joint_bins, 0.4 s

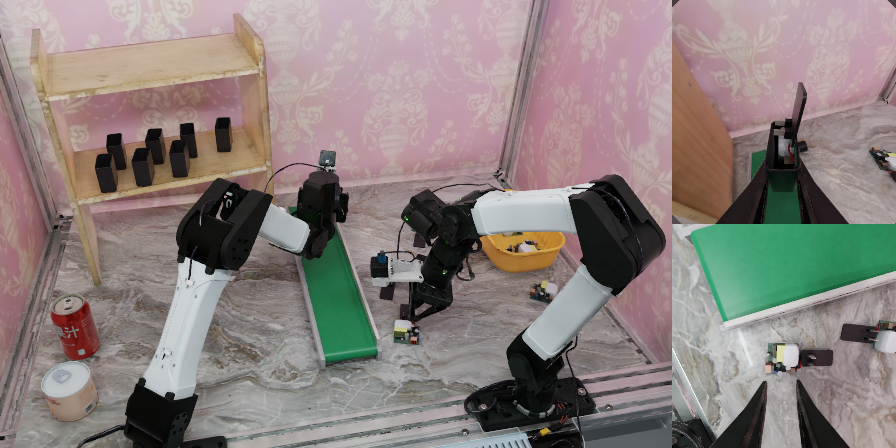R joints 31 72 43 -46 -10 -42, 193 -155 70, 12 28 -95, 96 -28 4, 31. L joints -41 128 82 37 -29 2, 509 -43 152, 97 -22 -14, -24 -97 -11, 28. Camera -587 152 852, 80 -16 -58, -20 -98 0

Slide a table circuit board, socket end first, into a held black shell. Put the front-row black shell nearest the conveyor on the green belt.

128 128 128 128 128 128 82 129 147 159 107 120 109 58
